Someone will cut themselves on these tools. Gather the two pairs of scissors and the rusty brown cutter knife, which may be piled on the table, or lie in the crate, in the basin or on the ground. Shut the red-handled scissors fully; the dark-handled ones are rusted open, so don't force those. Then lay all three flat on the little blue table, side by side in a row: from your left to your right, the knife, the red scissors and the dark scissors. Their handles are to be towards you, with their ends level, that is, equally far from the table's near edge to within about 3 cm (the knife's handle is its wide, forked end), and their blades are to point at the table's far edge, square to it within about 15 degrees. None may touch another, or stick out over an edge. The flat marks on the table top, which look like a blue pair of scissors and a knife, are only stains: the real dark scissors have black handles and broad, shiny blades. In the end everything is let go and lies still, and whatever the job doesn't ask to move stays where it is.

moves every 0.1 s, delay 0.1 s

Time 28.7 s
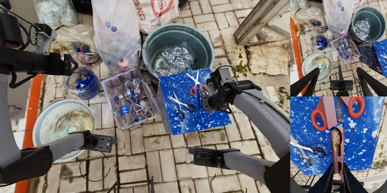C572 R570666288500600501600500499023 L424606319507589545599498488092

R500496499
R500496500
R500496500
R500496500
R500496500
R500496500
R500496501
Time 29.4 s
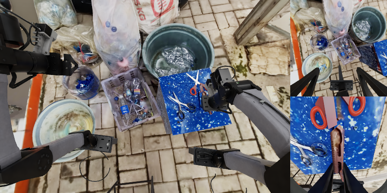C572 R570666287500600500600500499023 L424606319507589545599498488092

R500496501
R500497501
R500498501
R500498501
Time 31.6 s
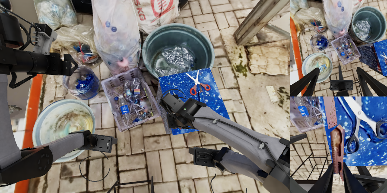C572 R532668270500600499599500513023 L424606319507589545599498488092

R500511500
R501511499
R501511499
R501512499
R501511499
R501511499
R501511499
R501511499
R501511499
R501511499
R501511499
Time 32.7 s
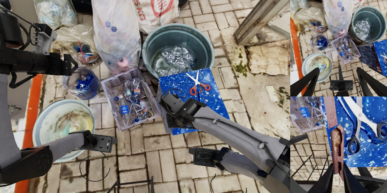C572 R532668270500600500599501512023 L424606319507589545599498488092

R502510499
R501506499
R500502501
hold
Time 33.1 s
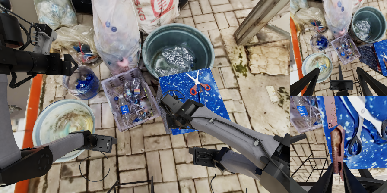C572 R532671270501600499599500512023 L424606319507589545599498488092

hold
hold
R501505501
R501510501
R502513501
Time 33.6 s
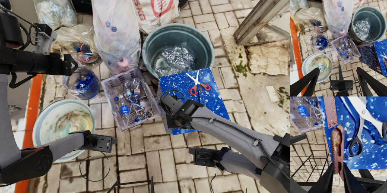C572 R532671270500600499599500512023 L424606319507589545599498488092

R502513501
R500509503
R500507503
R500504503
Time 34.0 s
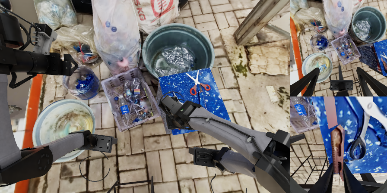C572 R532675270501600498599499512023 L424606319507589545599498488092

R501502502
R501501502500500500515
R502501502500500500515
R502501501500500499513
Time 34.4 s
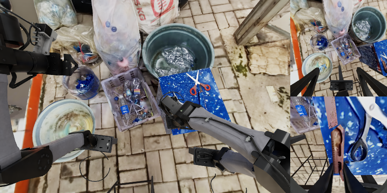C572 R532675270500600499599500512030 L424606319507589545599498488092

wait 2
R502501501
R502486501
R502472501
R508463507500493500505
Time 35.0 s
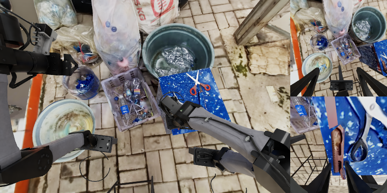C572 R532675270501600498599499512037 L424606319507589545599498488092

R514457512501487500505
R530466522500470500514
R544478529500456499512
R548487531499448498515
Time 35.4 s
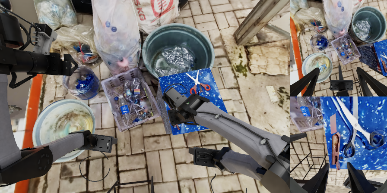C572 R536667276500600500597500524050 L424606319507589545599498488092

R544489529500444499510
R534489526500446500511
R529490524500450500507
R522493519500458500507
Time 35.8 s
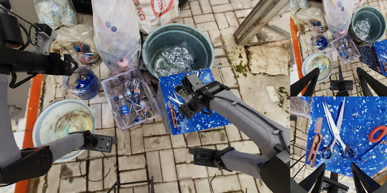C572 R551665286500600500579500562066 L424606319507589545599498488092

R518497514499464499500
R511500508499475499500
R506502506499483500500
R502500505500489501500
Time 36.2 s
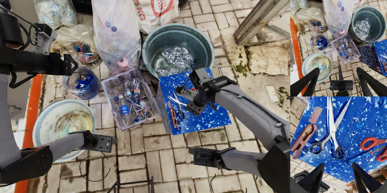C572 R557666290501600499557500582072 L424606319507589545599498488092

R501498505500493501500
R500497505501496501500
R500497505501497501500
R500497505501497501500
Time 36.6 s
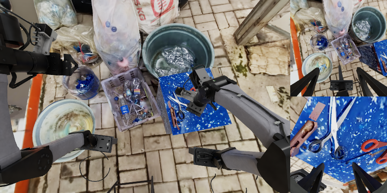C572 R557667290502600498553501585072 L424606319507589545599498488092

R500497505501497501500
R500497505
R500497505
R500496505
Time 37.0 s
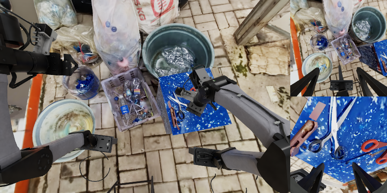C572 R557667290502600498552501585072 L424606319507589545599498488092

R500496505
R499496504
R499497503
R499497503
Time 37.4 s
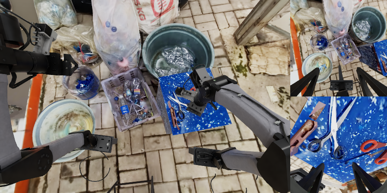C572 R557667290501600499551500586072 L424606319507589545599498488092

R499497503
R499497503
R499497503
R499497503
R499498502
hold
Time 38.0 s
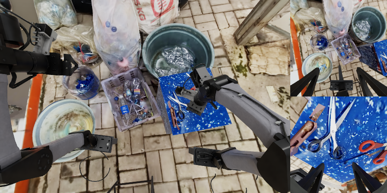C572 R557666291501600500551500586072 L424606319507589545599498488092

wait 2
R499503499
R499506500
R499509501
R499510502
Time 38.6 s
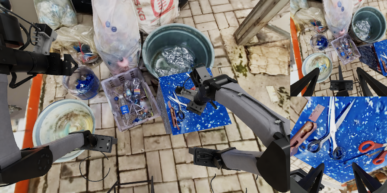C572 R557666292501600499551500586072 L424606319507589545599498488092

R499511501
R499512500
R500513499
R500515498
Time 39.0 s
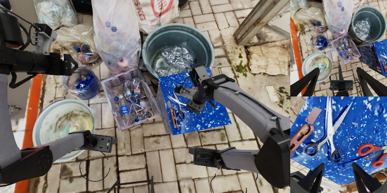C572 R557668294501600501551499586072 L424606319507589545599498488092

R501516496
R501516494
R502516494
R502515494
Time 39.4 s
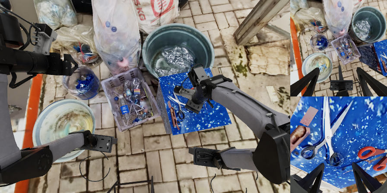C572 R556671294501600501551499586072 L424606319507589545599498488092

R501516494
R501516494
R501516494
R501515494
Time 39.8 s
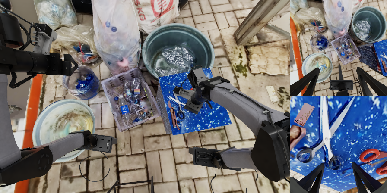C572 R557674294501600501551499586072 L424606319507589545599498488092

R501515493
R501516493
R502516493
R500500500500500500500
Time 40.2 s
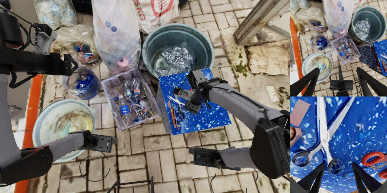C572 R557676294501600501551499586072 L424606319507589545599498488092

R500500500
hold
hold
hold
hold
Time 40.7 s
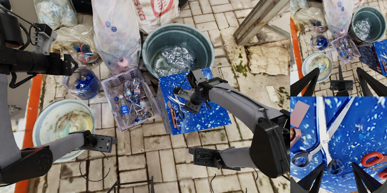C572 R556676295501600501551499586072 L424606319507589545599498488092

R500500500500500500460
R500500500500500500460
R500500499500500500460
R500500499500500500460
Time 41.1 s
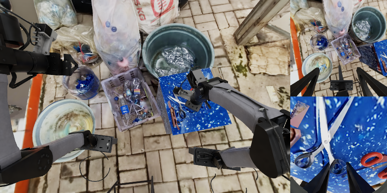C572 R556676295501600501551499586042 L424606319507589545599498488092

R500500499500500500460
R500500499500500500460
R500477499
R500455499
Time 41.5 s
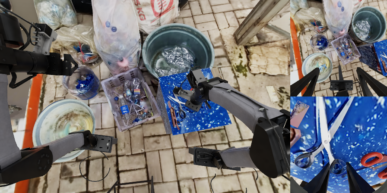C572 R556676295501600501551499586042 L424606319507589545599498488092

R500457499
R501469494
R504486486
R504494485496500499490
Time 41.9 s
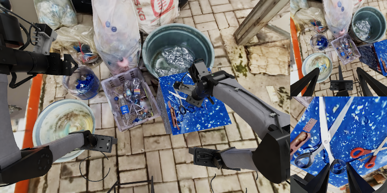C572 R555666298500600504551497586042 L424606319507589545599498488092

R503494489
R502494491
R502494492
R502494492
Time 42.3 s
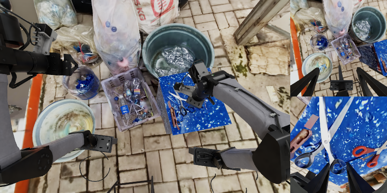C572 R556666297500600502551498586042 L424606319507589545599498488092

R502494492
R502495493
R501495494
R501495494
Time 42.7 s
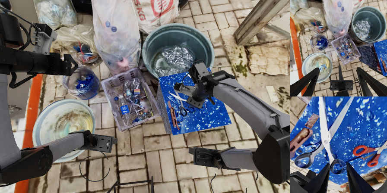C572 R556666296501600501551499586042 L424606319507589545599498488092

R501495494
R501495494
R501495495
R501495495
R501496495
R501497496
R501498496
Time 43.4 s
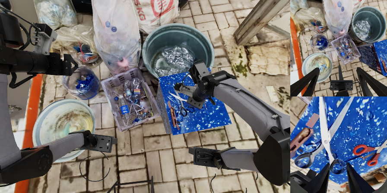C572 R556666296501600501551498586042 L424606319507589545599498488092

R501498496
R501498496
R501498496
R501498496
R501498496
R501498496
R501500496
R501501496
R501502497
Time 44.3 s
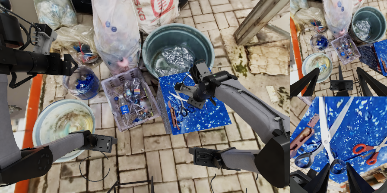C572 R556664296500600502551498586042 L424606319507589545599498488092

R501502497
R509502493499504500490
R517502489499508500490
R531502483499515500490
R540501479499520500490
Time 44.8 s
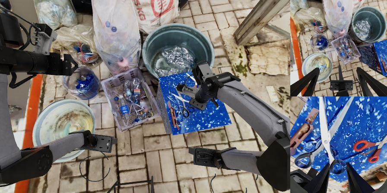C572 R560665294501600502554498584042 L424606319507589545599498488092

R548501475498526500490
R552501472498528500490
R549502472497527500490
R545503473497525500490
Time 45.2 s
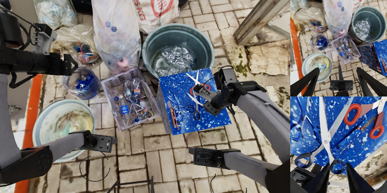C572 R576664286501600502574498567042 L424606319507589545599498488092

R535509478497520501490
R528515481497517501490
R516520487498510501490
R508522495500505500490
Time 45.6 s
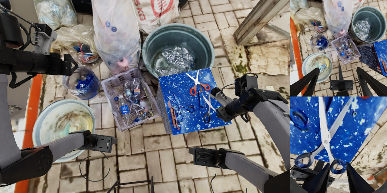C572 R588666278501600498588500548042 L424606319507589545599498488092

R503519504
R502516508503501500490
R503511509503501500490
R502509508
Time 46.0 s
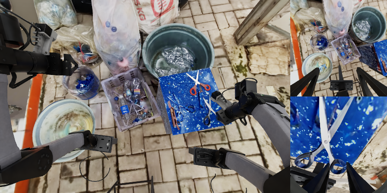C572 R589670276501600497589501546042 L424606319507589545599498488092

R501508506
R500508504
R500508504
R500508503
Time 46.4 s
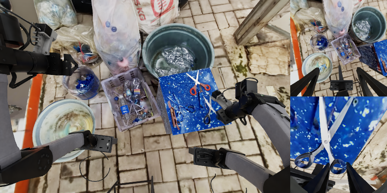C572 R589670277501600499589500546042 L424606319507589545599498488092

R500508503
R500508503
R500508503
R500508503
R500507503
R500504502
R500502502
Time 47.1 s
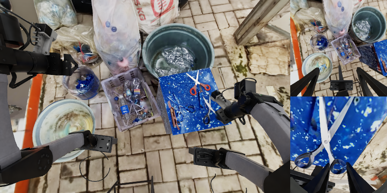C572 R590672277501600498589500546042 L424606319507589545599498488092

hold
hold
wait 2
R499505501
R498509502
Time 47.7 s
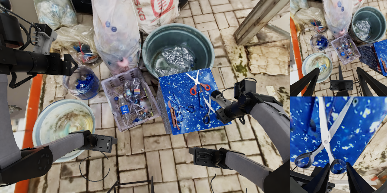C572 R590672278501600499589500545042 L424606319507589545599498488092

R498510503
R498508504
R498504505
R498502504
